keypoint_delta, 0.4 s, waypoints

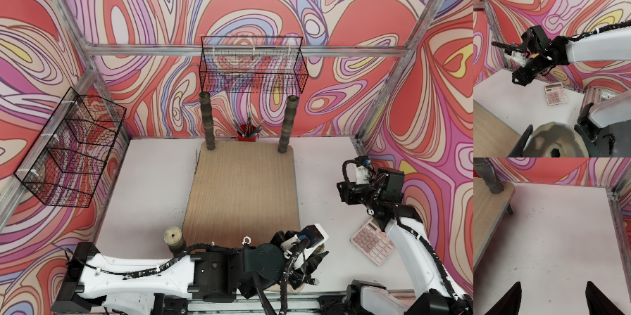R 383 701 454, -8 63 77, 99 0 11, 65. L 179 539 190, 87 22 44, 45 -1 -89, 38. Camera 894, 0 78 63, 100 -1 0

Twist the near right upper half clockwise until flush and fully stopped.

R500500500496500500505500501 L501503499499503499505503492
